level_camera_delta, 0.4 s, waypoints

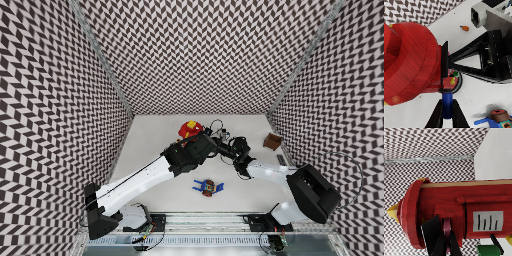R 54 571 382, -87 -1 49, 0 100 1, 6. L 23 541 322, 17 69 70, 85 26 -46, 12. Camera 797, -1 78 63, 100 1 0

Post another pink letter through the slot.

R499501501500501500515 L500500500500500500495
